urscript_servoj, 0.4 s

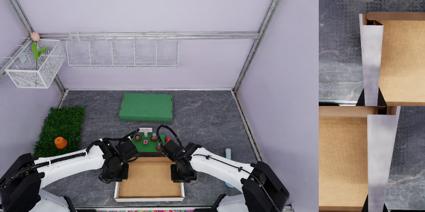R joints 46 78 46 -58 0 45, 144 -156 42, 0 1 -100, 0 -100 -1, 8. L joints -51 86 54 -59 -1 -52, 148 121 48, 0 2 -100, 0 -100 -2, 8. Camera -128 -54 864, 65 -1 -76, -1 -100 0
servoj([0.7972, 1.3633, 0.8038, -1.0080, -0.0019, 0.7800]) # right
rq_move(232) # right
servoj([-0.8952, 1.4973, 0.9352, -1.0225, -0.0200, -0.9017]) # left
rq_move(232) # left

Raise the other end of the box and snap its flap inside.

servoj([0.8166, 1.3283, 0.7503, -1.0155, 0.0109, 0.8001]) # right
rq_move(255) # right
servoj([-0.9477, 1.4984, 0.8908, -0.9748, -0.0090, -0.9510]) # left
rq_move(255) # left
